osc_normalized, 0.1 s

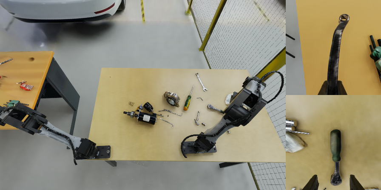R 223 -548 94, 0 0 -100, -87 49 0, 43. L 231 892 64, 23 73 -64, 95 -30 0, 14. Camera -185 38 957, 52 -3 -86, -5 -100 1

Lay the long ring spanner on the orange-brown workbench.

[0.001, -0.002, 0.000, 0.000, 0.000, 0.000, 0.05, -0.004, 0.002, -0.003, -0.004, 0.002, 0.001, 1.00]
